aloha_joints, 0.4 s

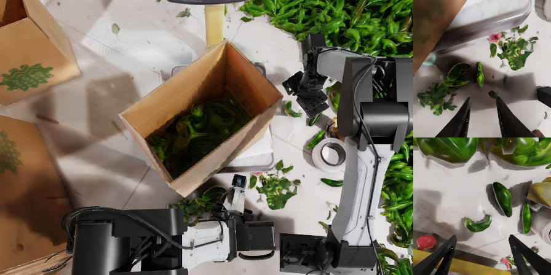R joints 3 143 92 -40 2 57, 427 -230 69, -1 -4 -100, -81 -59 3, 90. L joints -84 112 41 -10 -19 -73, 86 -39 110, 35 -12 -93, -18 -98 6, 44. Camera 52 -1 905, 28 6 -96, 7 -100 -4
[-1.473, 1.949, 0.724, -0.181, -0.333, -1.273, 0.46, 0.055, 2.494, 1.600, -0.695, 0.034, 0.994, 0.96]

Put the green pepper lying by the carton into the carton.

[-1.443, 2.067, 0.715, -0.056, -0.321, -1.230, 0.46, 0.055, 2.494, 1.600, -0.695, 0.034, 0.994, 0.95]
